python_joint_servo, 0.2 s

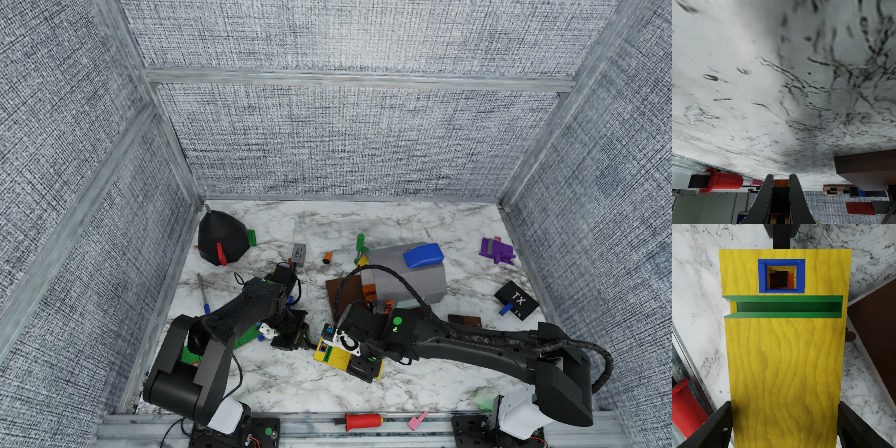R joints 64 96 67 -45 -2 -5, 150 20 82, 9 25 -96, 94 -35 0, 72. L joints -18 90 48 -49 30 -89, 195 149 45, -18 -46 -87, 94 -34 -2, 12. Camera -92 98 900, 63 -3 -78, -1 -100 3
right.servo_j([1.123, 1.675, 1.174, -0.791, -0.032, -0.086])
right.gripper.move(0.072)
left.servo_j([-0.315, 1.568, 0.830, -0.862, 0.517, -1.545])
left.gripper.move(0.012)

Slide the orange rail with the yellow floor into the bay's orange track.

right.gripper.move(0.069)
left.servo_j([-0.347, 1.564, 0.822, -0.840, 0.526, -1.585])
left.gripper.move(0.009)
